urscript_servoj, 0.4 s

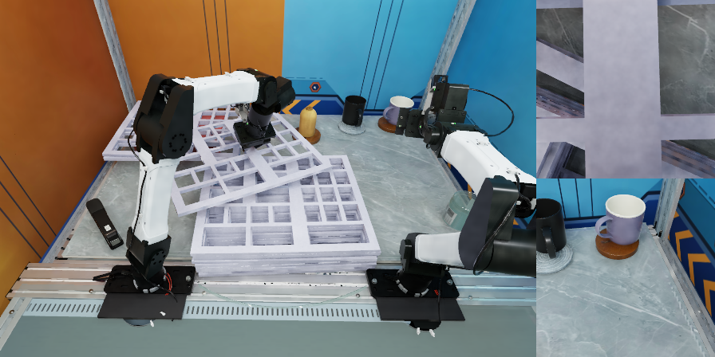R joints -8 55 43 -12 6 0, 334 -369 242, 89 -23 -39, -23 -97 4, 93. L joints -41 112 100 -69 -24 -65, 353 90 137, 38 22 -90, 45 -89 -3, 32. Camera -385 33 676, 74 0 -67, 1 -100 1
servoj([-0.1365, 0.9543, 0.7473, -0.2013, 0.1099, 0.0008]) # right
rq_move(0) # right
servoj([-0.7169, 1.9510, 1.7381, -1.1976, -0.4259, -1.1382]) # left
rq_move(167) # left

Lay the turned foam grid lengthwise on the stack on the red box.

servoj([-0.5340, 1.9212, 1.6754, -0.9853, -0.3265, -0.7328]) # left
rq_move(255) # left
